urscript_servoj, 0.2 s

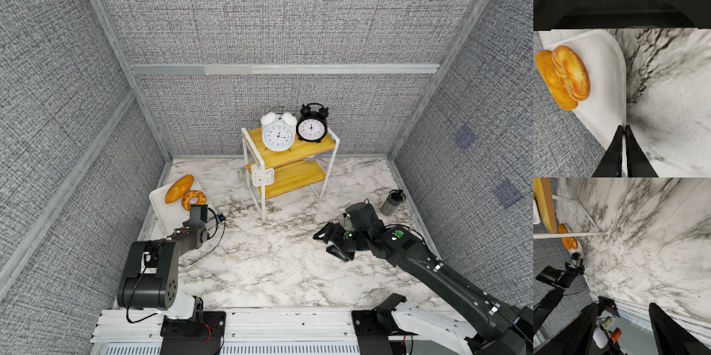R joints 32 59 47 -43 -20 66, 199 -110 165, 28 58 -76, -35 -68 -65, 66. L joints -1 88 33 -2 -21 63, 328 359 24, 52 35 -78, -65 -42 -63, 5. Camera -120 72 880, 64 0 -77, -1 -100 0
servoj([0.5619, 1.0223, 0.8264, -0.7441, -0.3492, 1.1454]) # right
rq_move(73) # right
servoj([-0.0119, 1.5274, 0.5773, -0.0362, -0.3664, 1.0924]) # left
rq_move(240) # left

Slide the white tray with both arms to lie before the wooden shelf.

rq_move(72) # right
servoj([-0.0856, 1.4871, 0.5371, -0.0590, -0.4264, 1.0059]) # left
rq_move(255) # left
